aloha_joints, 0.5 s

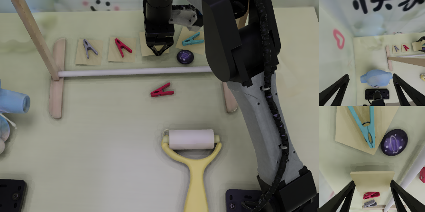R joints 32 140 121 -71 -3 113, 399 -48 38, -1 6 -100, -99 -15 0, 75. L joints 12 76 99 -84 6 11, 274 351 322, 49 0 -87, -1 -100 -1, 93. Camera -100 -87 703, 43 3 -90, 5 -100 -1
[0.216, 1.329, 1.722, -1.458, 0.107, 0.196, 1.00, 0.561, 2.437, 2.117, -1.231, -0.058, 1.977, 0.80]

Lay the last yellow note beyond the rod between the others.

[0.216, 1.329, 1.722, -1.458, 0.107, 0.196, 1.00, 0.551, 2.474, 2.112, -1.200, -0.050, 1.985, 0.76]
